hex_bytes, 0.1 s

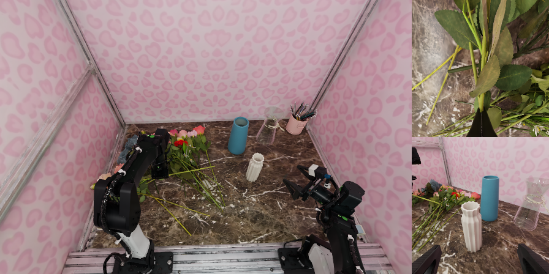R 334 672 356, -64 9 77, 77 0 64, 91. L -200 755 398, -7 100 1, -18 -2 98, 0. Camera 876, -1 77 63, 100 1 0

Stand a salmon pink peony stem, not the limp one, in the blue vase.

8008008008008008000037F28337927E486B898FFF
